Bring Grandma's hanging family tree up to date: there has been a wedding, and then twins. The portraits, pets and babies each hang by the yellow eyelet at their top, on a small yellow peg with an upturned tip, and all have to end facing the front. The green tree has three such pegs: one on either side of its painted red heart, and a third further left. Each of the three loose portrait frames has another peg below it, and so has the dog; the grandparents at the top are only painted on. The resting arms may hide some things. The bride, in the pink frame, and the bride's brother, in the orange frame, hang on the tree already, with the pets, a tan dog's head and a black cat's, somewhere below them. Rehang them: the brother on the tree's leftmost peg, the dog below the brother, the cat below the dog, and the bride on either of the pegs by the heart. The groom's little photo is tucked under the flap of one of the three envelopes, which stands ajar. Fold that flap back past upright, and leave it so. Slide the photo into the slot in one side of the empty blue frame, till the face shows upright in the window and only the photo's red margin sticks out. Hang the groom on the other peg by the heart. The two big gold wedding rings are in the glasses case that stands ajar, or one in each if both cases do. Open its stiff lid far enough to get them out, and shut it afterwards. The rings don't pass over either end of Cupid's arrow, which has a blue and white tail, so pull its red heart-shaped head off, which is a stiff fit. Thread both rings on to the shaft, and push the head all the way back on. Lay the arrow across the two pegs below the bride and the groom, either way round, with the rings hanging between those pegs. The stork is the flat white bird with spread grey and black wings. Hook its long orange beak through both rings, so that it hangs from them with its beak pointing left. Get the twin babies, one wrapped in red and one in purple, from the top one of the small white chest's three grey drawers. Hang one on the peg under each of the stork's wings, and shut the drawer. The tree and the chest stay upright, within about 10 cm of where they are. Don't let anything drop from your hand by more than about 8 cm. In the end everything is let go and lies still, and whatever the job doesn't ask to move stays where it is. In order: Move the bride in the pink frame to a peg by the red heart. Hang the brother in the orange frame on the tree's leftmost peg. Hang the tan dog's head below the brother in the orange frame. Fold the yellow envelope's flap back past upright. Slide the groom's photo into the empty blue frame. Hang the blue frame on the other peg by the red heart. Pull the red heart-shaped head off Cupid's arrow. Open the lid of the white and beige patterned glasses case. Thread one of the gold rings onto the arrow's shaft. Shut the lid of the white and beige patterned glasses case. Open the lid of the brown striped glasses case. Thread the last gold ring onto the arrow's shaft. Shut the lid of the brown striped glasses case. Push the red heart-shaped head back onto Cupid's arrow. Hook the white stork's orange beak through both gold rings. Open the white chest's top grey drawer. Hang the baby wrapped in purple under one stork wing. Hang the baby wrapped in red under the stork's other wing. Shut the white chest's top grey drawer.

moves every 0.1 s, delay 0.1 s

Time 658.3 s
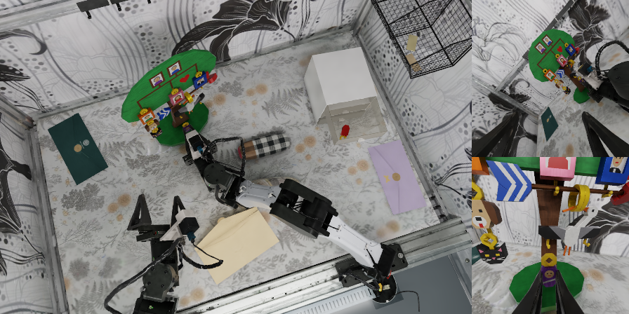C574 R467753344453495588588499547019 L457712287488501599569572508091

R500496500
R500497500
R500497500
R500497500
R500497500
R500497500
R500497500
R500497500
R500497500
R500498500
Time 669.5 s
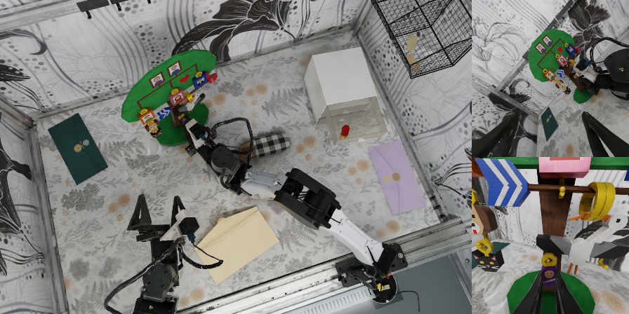C574 R464751350437493577577497563019 L457712287488501599569572508091

R499500499
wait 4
R498500501
R497500502
R498501502
R498500502
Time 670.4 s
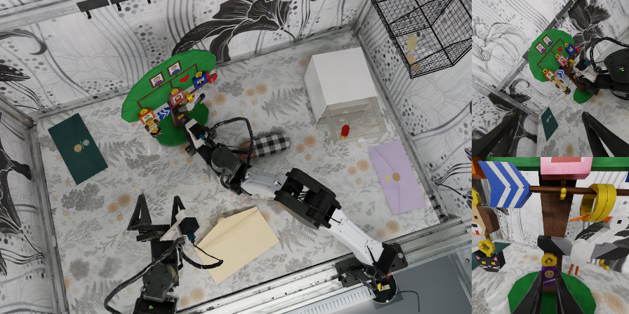C574 R463751350436492576577497564019 L457712287488501599569572508091

R498501502
R498501502
R498501501
R498501501
R498501501
R498501501
R498501501
R498501501
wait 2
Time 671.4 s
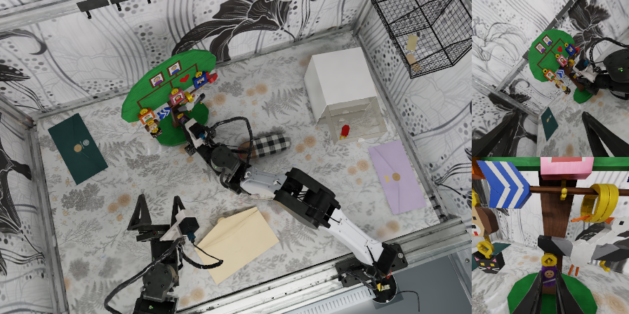C574 R463751350436492576577498564019 L457712287488501599569572508091

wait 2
R500503500
R500505500
R500504500
R500503500
R500501500500500500517
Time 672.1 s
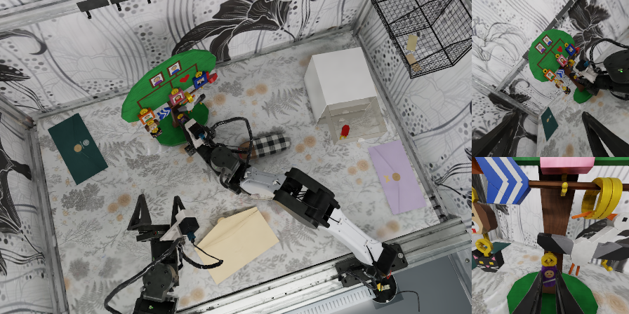C574 R463752350436492576577497564019 L457712287488501599569572508091

R500500500500500500517
R500500500500500500515
hold
hold
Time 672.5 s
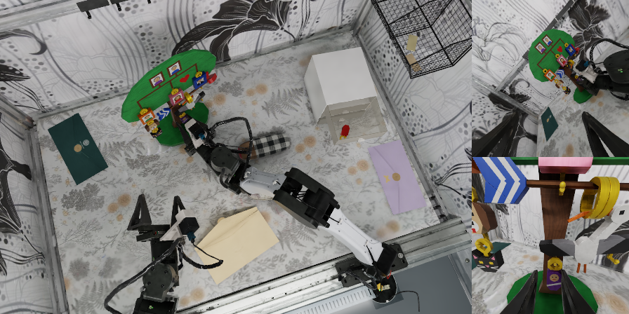C574 R463752350436492576577497564035 L457712287488501599569572508091

hold
R501500499500502500500
R502501497499504500500
R503501496499506500500
R504501495499508500500
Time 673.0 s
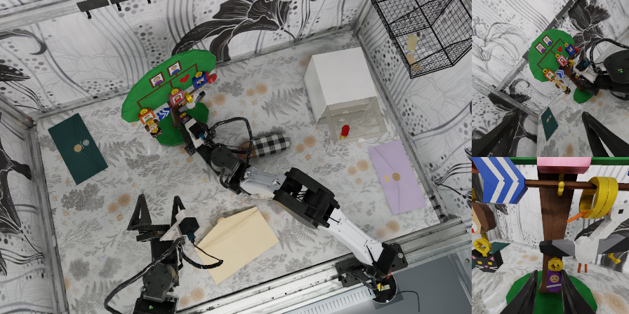C574 R463752351437492577578497563035 L457712287488501599569572508091

R504501494499508500500
R503501492499508500500
R502501490499508500500
R504501491499508500500
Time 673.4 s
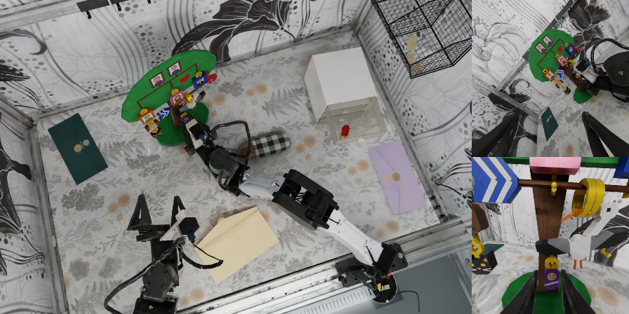C574 R465752351442493581581498558035 L457712287488501599569572508091

R504501492499509500500
R505501493499509500500
R507498490499508500500
R509495487499506500500
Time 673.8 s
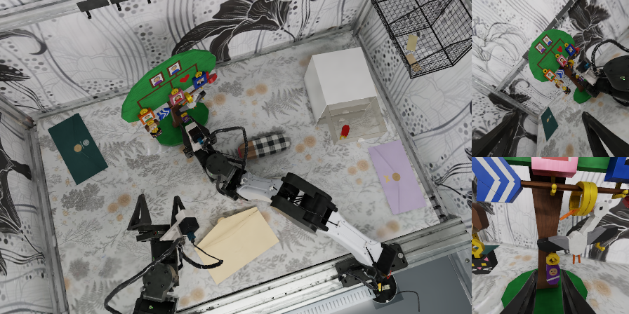C574 R465752349449493586586498551035 L457712287488501599569572508091

R515489479499504500500
R522480472
R532468479496504503500
R539456490493507507500
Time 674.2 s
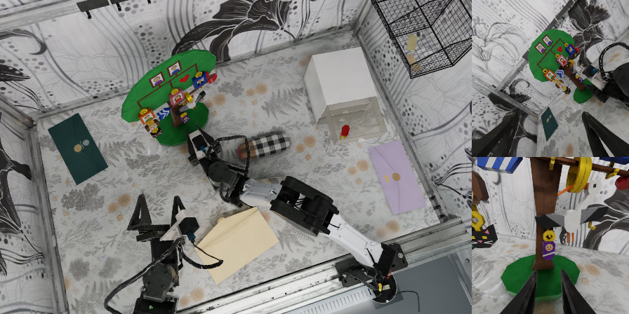C574 R471758344452500588587494548035 L457712287488501599569572508091

R533459498493507508500
R537471501489508506500
R543487504485508503500
R550497505482509500500
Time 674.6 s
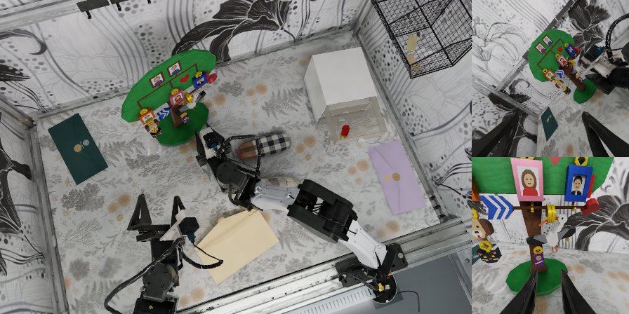C574 R479747342456502590590501544035 L457712287488501599569572508091

R552493505481510501500
R552490502481510502500
R551492500481510501500
R553495499481510500500
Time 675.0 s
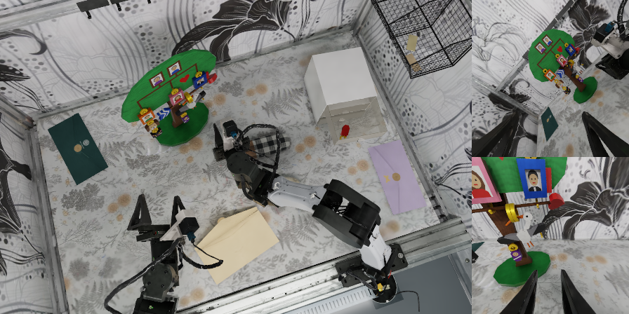C574 R493744345464517592593508535035 L457712287488501599569572508091

R554498498480510499500
R554501496480509499500
R553501494479508499500
R553502492479508499500
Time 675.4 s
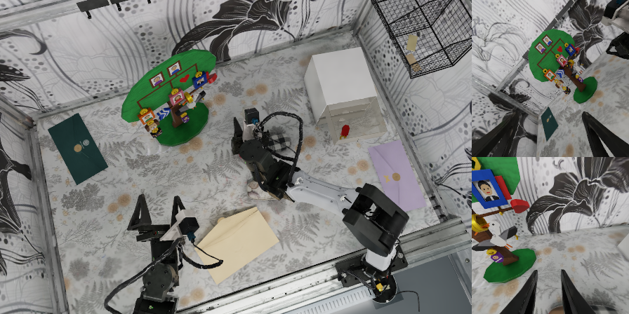C574 R508740347473532591596513524035 L457712287488501599569572508091

R552502491479508499500
R552502490479508499500
R552500489479508499500
R549496489480508500500
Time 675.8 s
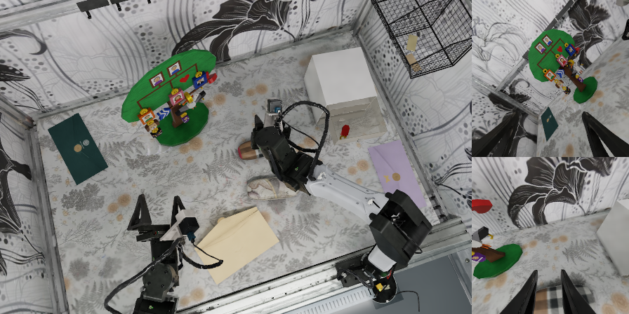C574 R523740347481549585598515513035 L457712287488501599569572508091

R548491489480508500500
R548489488480508501500
R545491487481508501500
R547493485480508500500
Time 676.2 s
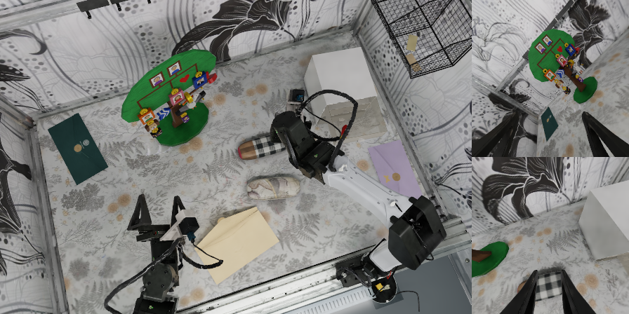C574 R537738348489563577599516501035 L457712287488501599569572508091

R548494483479508500500
R543494483481508500500
R545493481480508500500
R545493480479508500500
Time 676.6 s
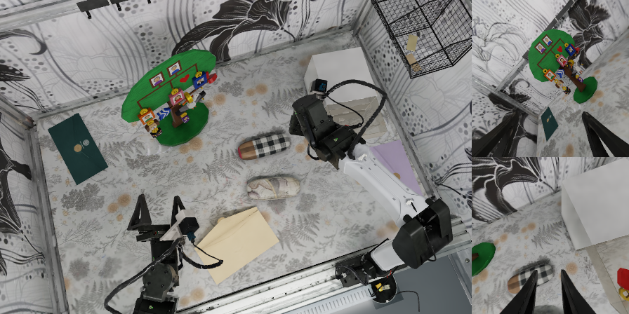C574 R550737348496576565598515489035 L457712287488501599569572508091

R539493481481507500500
R541497480479508499500
R541503478476509499500
R533508479479507498500
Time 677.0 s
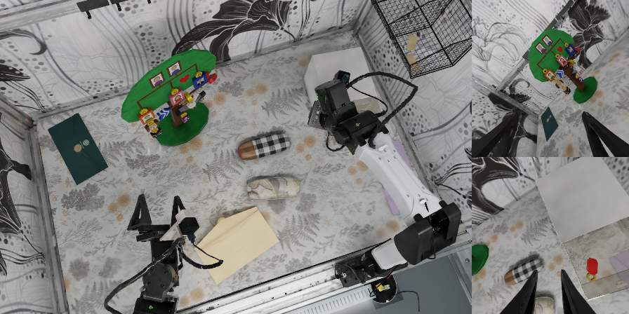C574 R562732347499585553597514479035 L457712287488501599569572508091

R534510478477508498500
R531509476477507498500
R527506479479507499500
R527509479480507499500
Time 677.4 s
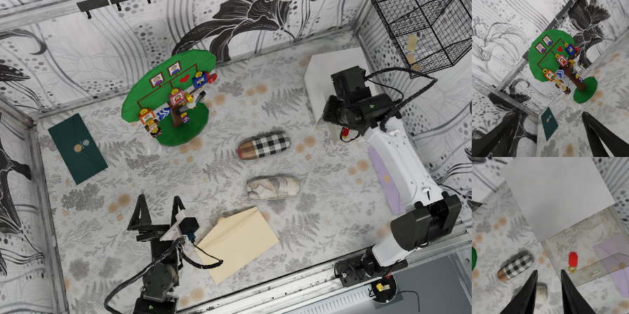C574 R572733346503593538595509469035 L457712287488501599569572508091

R521511478481505498500
R517511479483504498500
R512511482486502498500
R508510484489502499500
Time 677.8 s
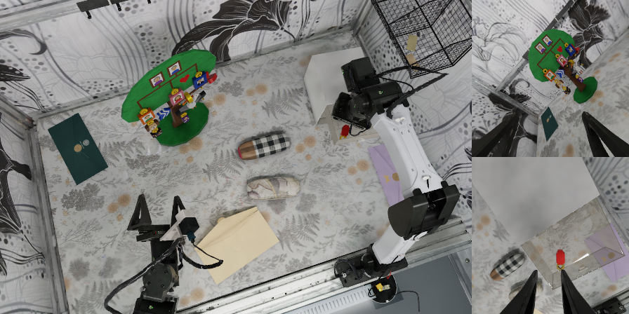C574 R578736345506597525593504463035 L457712287488501599569572508091

R505509486491501499500
R504509488493500499500
R504509489493500498500
R505510490493500498500
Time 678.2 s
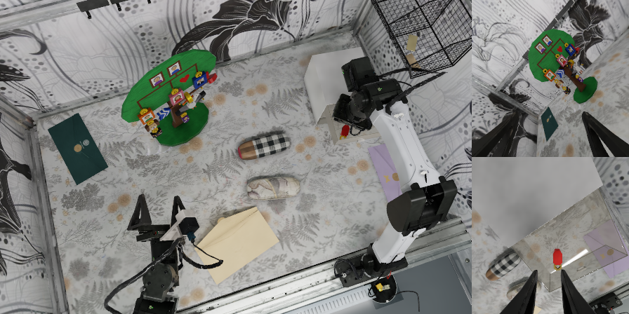C574 R579738344506598519592502462035 L457712287488501599569572508091

R505509490493500498500
R505506489494500498500
R504502488495500498500
R504500488496500499500
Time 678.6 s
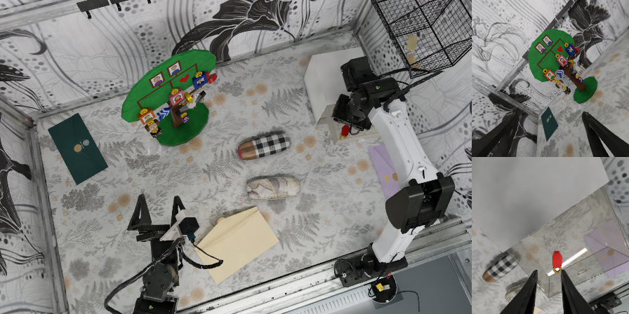C574 R580740345506598517592501461035 L457712287488501599569572508091

R504500488496500499500
R504500488496500499500
R504500488496500498500
R503500488496500498500
R503500489496500499500
R503500490497500499500
R503500490497500499500
R503500490497500499500
R503500490497500499500
R503500490497500499500
R503500490497500499500
R503500490497500499500
R503500490497500499500
R503500491497500499500
R502499492
R502498495
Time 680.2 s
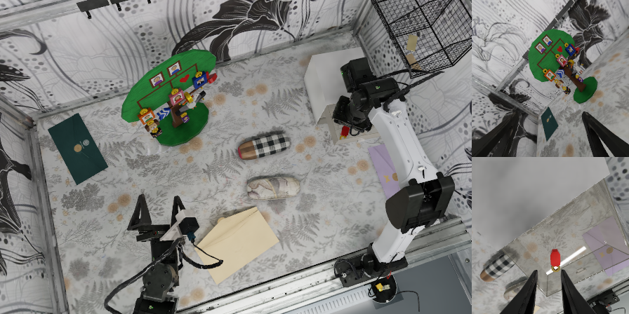C574 R580741343507599515592499461035 L457712287488501599569572508091

R501498497
R501498497
R501498497
R501498498
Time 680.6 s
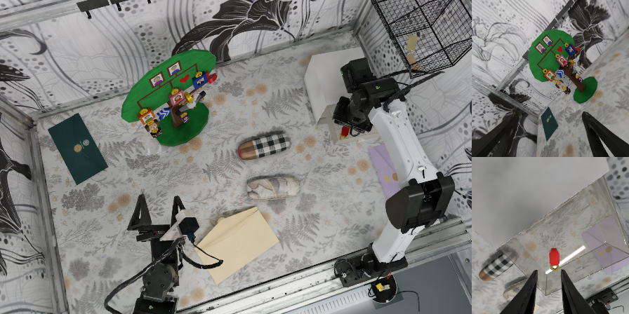C574 R580741342507599514592499461035 L457712287488501599569572508091

R501497498
R501497498
R503505499501498500500
R505512499501497500500
R505511500501497500500
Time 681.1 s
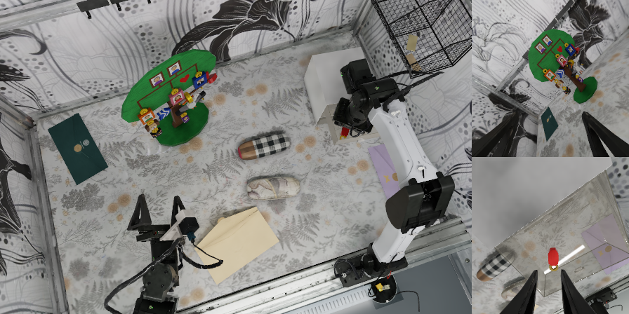C574 R581743341508599512592497462035 L457712287488501599569572508091

R503508505503497500500
R501505507505497501500
R501506506504497501500
R501505505504497501500
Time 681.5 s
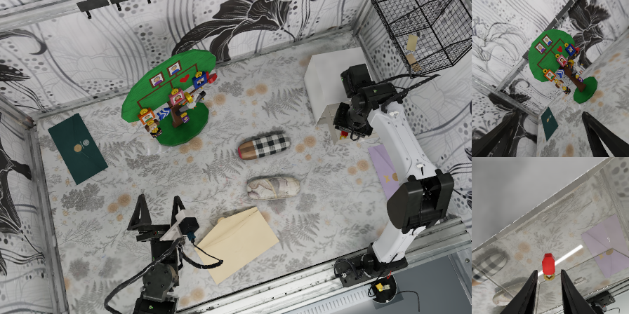C574 R583748341508599510593496464035 L457712287488501599569572508091

R501501506505498501500
R500501506505498501500
R500501505504499501500
R500502505504500501500
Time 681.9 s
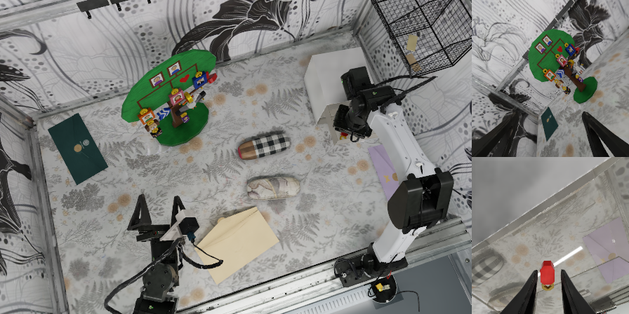C574 R583751341507599511594497466035 L457712287488501599569572508091

R500501504503500501500
R500499503
R499497502
R499497502
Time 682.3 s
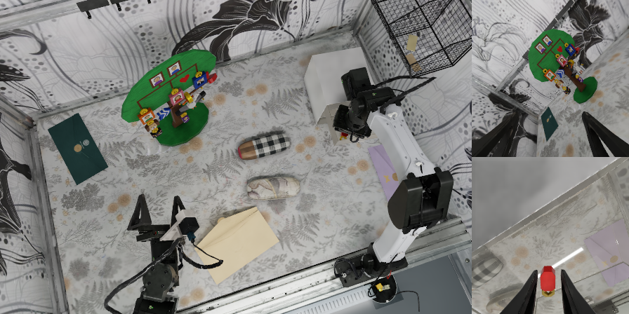C574 R583752342507599512594497466035 L457712287488501599569572508091

R499497501
R499497501
R499497501
R499497501
R499496501
R499496501
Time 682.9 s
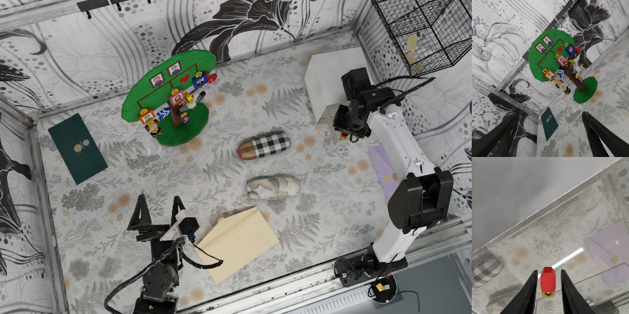C574 R583753342507599512594497466035 L457712287488501599569572508091

R500496501
R500496501
R500496501
R500496501
R500496501
R500497501
R500498501
hold
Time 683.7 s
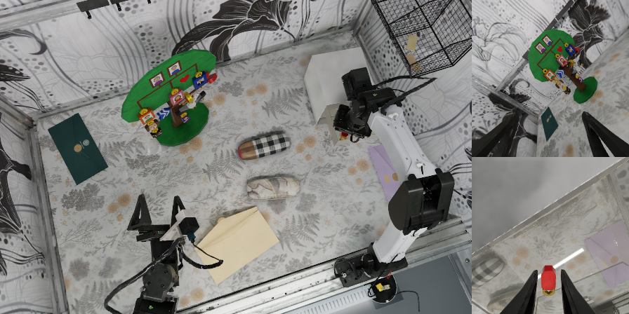C574 R583752342507599513594498466035 L457712287488501599569572508091

hold
hold
R500503500 L504499499501503502460
R500506500 L507497498502506504460
R500506500500500500466 L513495495504512508464
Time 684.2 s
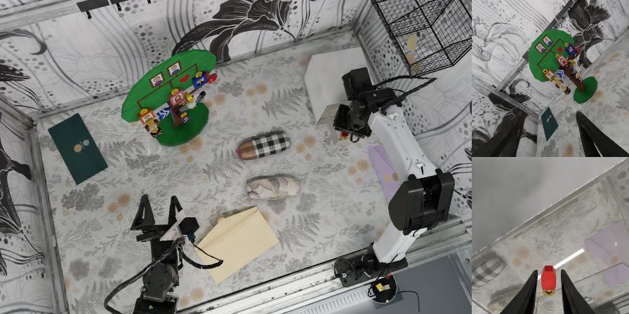C574 R583752343507599514594499466035 L457712287488501599569572508074

R499503501500500500466 L519493493506517510485
R500491501500500500483 L523493492507520513492
R500482501500500500482 L527492492508522514500
R499469501500500500482 L529492491508524515500
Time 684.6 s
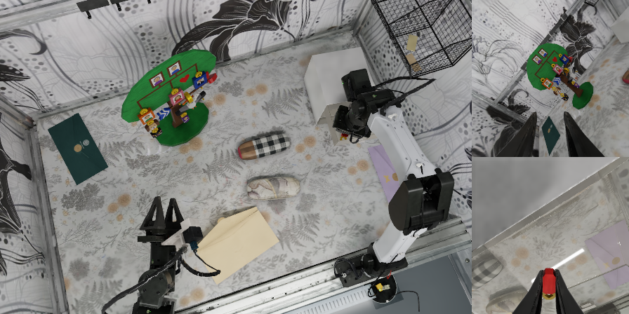C574 R583752342507599514594498466019 L462710285503495600564577502038

R499460501 L530492491508525515500
R500458498 L531491490508525516500
R501461495 L532492489509526516500
R491474482496498505490 L532491487509526516500
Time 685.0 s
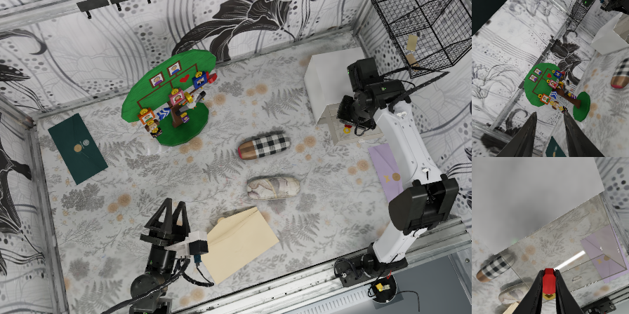C574 R583739345505598519594501466019 L469707283525489596554584495038

R480486471495496510490 L531491487509526515500
R481499473494497509490 L524494490506520512500
R475494472496496512490 L522492491507518511500
R468491473499495515490 L521489491508517511500
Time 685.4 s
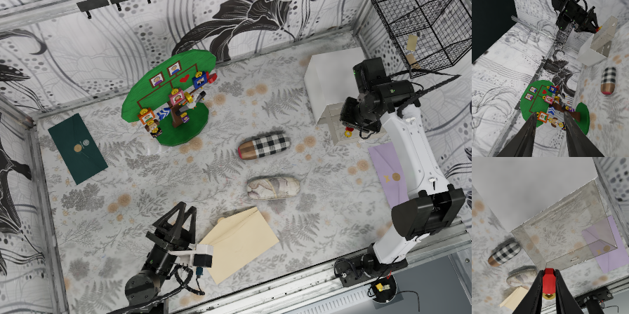C574 R581734340499599516594506467019 L476706280545488589543590490038

R467492472499495516490 L519487492508516510500
R463490472500495518490 L519487491508517510500
R460489475501496520490 L519487491508517511500
R463492478501496518490 L517488491507516510500
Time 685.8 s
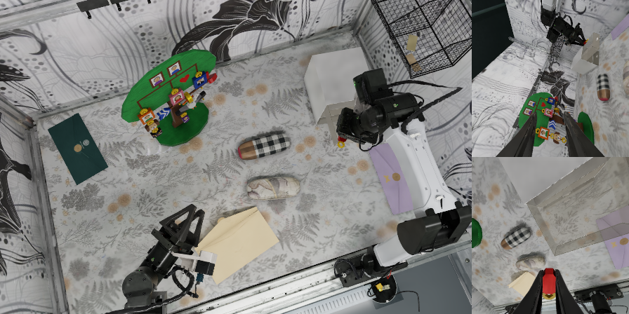C574 R573731330483597516594520473019 L482704278561489578532594488038

R460491478501496519490 L518489491507516510500
R459489478501496521490 L519490490508517511500
R462490481500497519490 L516492492507515510500
R461489480500496520490 L517493492507516510500
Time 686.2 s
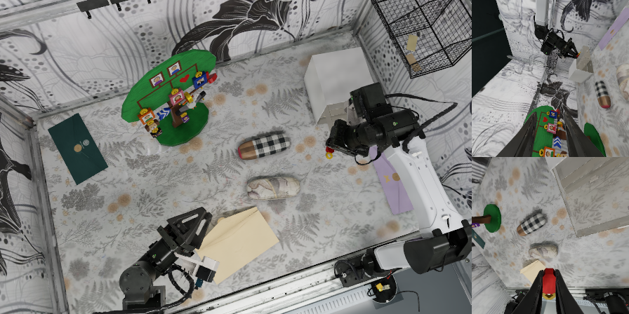C574 R563728322466593516590536478019 L487701276574490567522597490038

R458488479501496521490 L518493491507517511500
R463491482500496519490 L515494492506515509500
R461487481501496520490 L516494491505516510500
R459485482501496522490 L518498491504517511500
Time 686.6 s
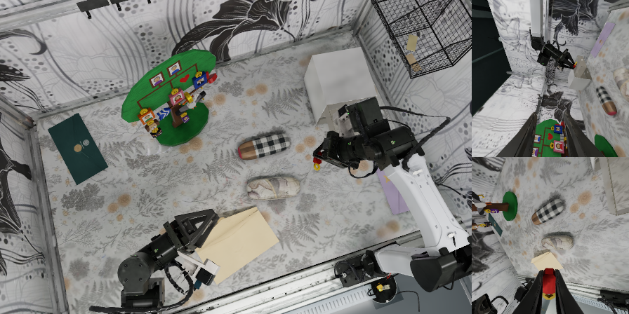C574 R555726315452587515585550481019 L491699274583492556513599494038

R464488484500496519490 L516498492503515509500
R462485483500495521490 L524500496502513508500
R460482482501495523490 L531504501500511507500
R465485485501496520490 L527504503499508505500
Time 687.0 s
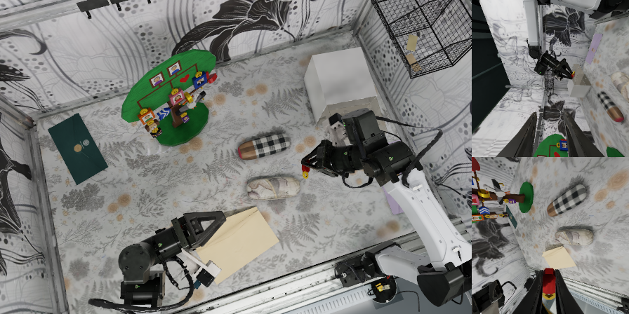C574 R545724308436576513574565485019 L498697273591497541503600499038

R463481483501495522490 L522504507499503503500
R461477484502495524490 L518505510
R467482487501495519490 L513503510498498501500
R466477485501495521490 L507501508498498501500
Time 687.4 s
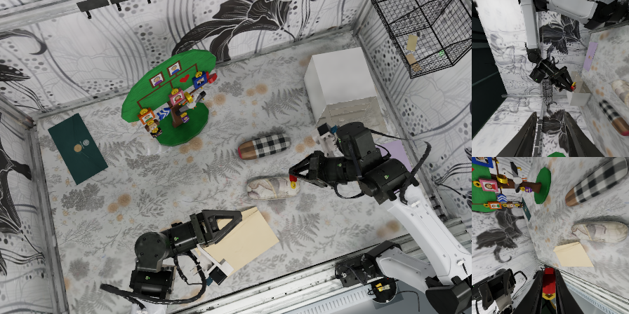C574 R536721301423563511562577489019 L506698273594500535500600499038

R464473485502495524490 L500500507499497501500
R462471478502493527490 L500501505
R462465476502492529490 L500501504
R464458479503493530490 L500501504
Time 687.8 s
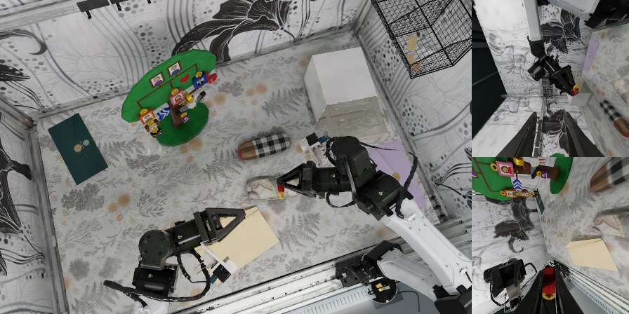C574 R528718294412548507547588492019 L507698274593500536500600500038

R468457482503493529490 L500502503
R474461486503495524490 L500501503
R480463489503495522490 L500501503
R484466490503496519490 L500501503
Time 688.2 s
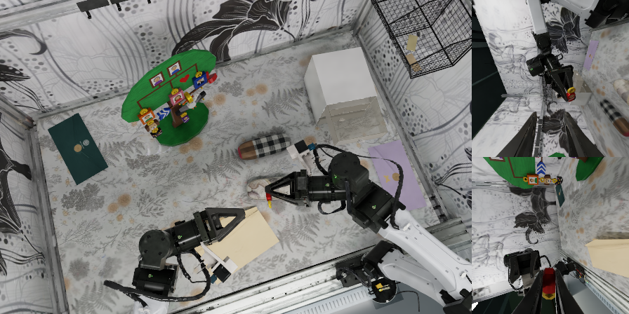C574 R520711288404527503527596495019 L507698274593500536500600500038

R487470490503496517490 L500501503
R488473490503496514490 L500501503
R490476491502496513490 L500501503
R492481493502497510490 L500502502
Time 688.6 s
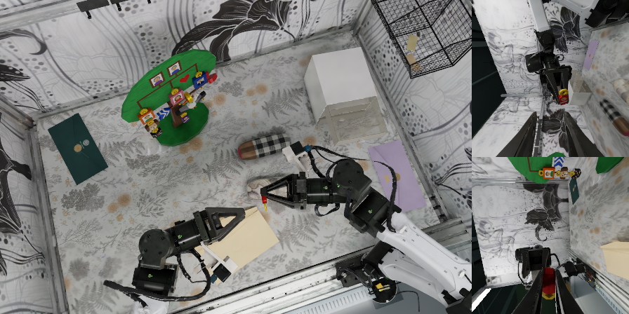C574 R517706286401516501516599496019 L507698275593501536500600499038

R493484493502497509490 L500502501
R493484492502497509490
R493483492502497509490
R493484493502497508490
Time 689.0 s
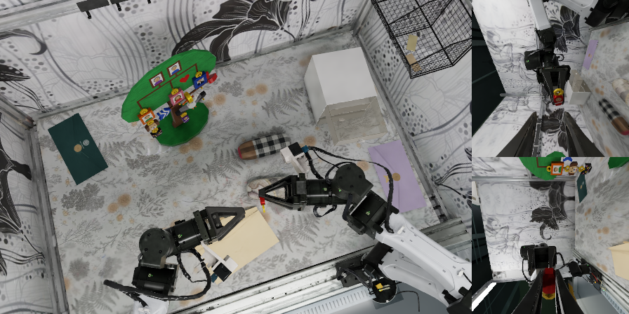C574 R516703285400509499509600497019 L507698275593501537499600498038

R495486495502498507490
R496489496502499505490
R496492497501499504490
R496492497501499504490
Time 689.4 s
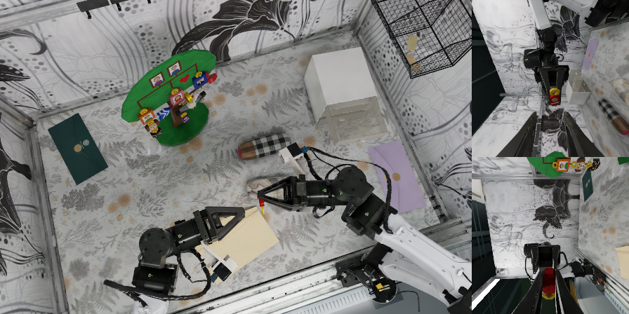C574 R515701284400505498505600498019 L507698275593501537499600498038

R496493497501499503490
R496493497501499503490
R496494497501499503490
R497494498501499503490
R497494498501499503490
R497493498501499503490
R497493498501499503490
R497493498501499503490
R497493498501499503490
R497493498501499503490
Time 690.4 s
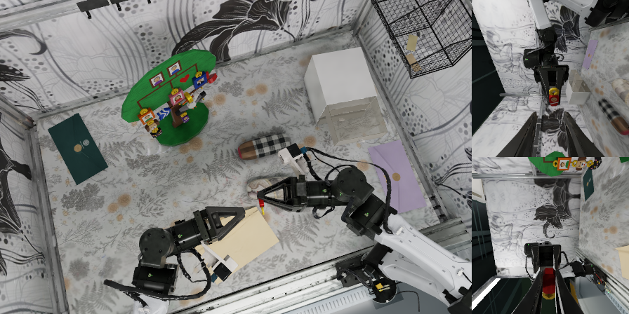C574 R515701283400505498505600498019 L507698275593501537499600498038

R497494498501499503490
R497496499
R498499500
R498501501
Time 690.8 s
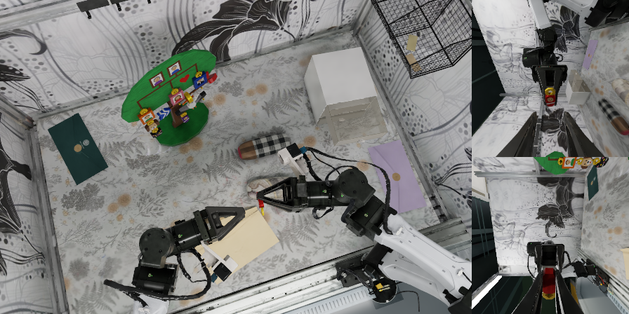C574 R515699283400502497502600499019 L507698275593501537499600498038

R498502501
R498503501
R498503501
R498503501
R498503501
R498503501
